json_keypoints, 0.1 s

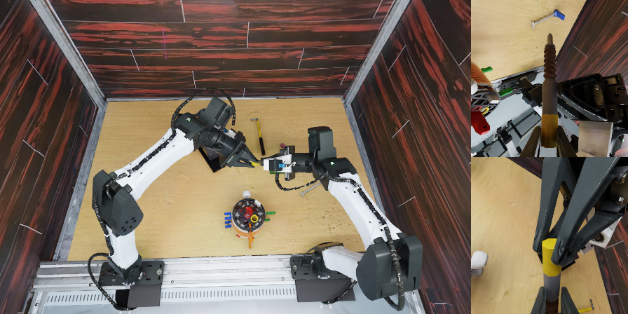R 280 -121 231, 28 86 -43, 84 0 54, 14. L 265 -83 258, -23 -80 -56, 40 -60 69, 17. Camera -108 -8 936, 50 -3 -86, -3 -100 1
{"right": {"points": [246.5, -223.5, 283.5, 265.3, -120.6, 222.3, 293.9, -120.5, 240.7]}, "left": {"points": [292.5, 12.0, 325.6, 272.3, -94.7, 271.3, 257.5, -72.2, 245.4]}}

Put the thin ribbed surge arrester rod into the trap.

{"right": {"points": [246.4, -223.5, 283.4, 271.2, -120.6, 226.0, 288.0, -120.5, 236.8]}, "left": {"points": [292.2, 12.2, 325.5, 268.8, -89.4, 265.4, 260.8, -77.4, 251.5]}}
